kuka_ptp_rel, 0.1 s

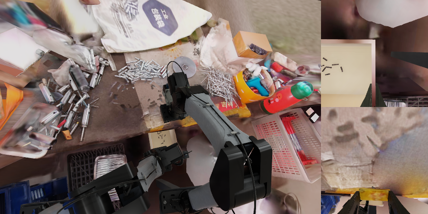R joints 9 106 70 -52 0 -3, 327 -179 46, 2 1 -100, 20 -98 0, 43. L joints -67 129 65 -3 6 14, 157 -180 -82, 5 -39 -92, -99 -14 1, 3. Camera 150 1 700, 31 -21 -93, -6 -98 20

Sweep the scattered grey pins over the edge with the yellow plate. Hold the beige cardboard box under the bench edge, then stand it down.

R: PTP_REL {A1 -0.12, A2 1.15, A3 -0.77, A4 1.54, A5 0.00, A6 -0.07}
R: GRIP(33.2)
L: PTP_REL {A1 -0.09, A2 0.42, A3 0.98, A4 -0.44, A5 -0.04, A6 -0.10}
L: GRIP(0.0)
